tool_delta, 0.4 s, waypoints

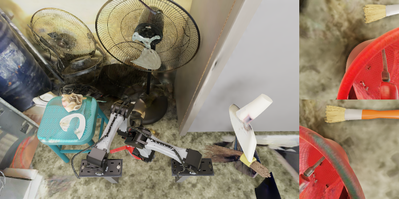R 3 1310 344, 2 92 40, 75 25 -61, 7. L -95 1306 449, 30 95 13, 57 -7 -82, 5. Camera 1386, 1 85 52, 100 -1 0

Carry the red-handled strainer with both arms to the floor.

R498501500500500499540 L499499501502500503538
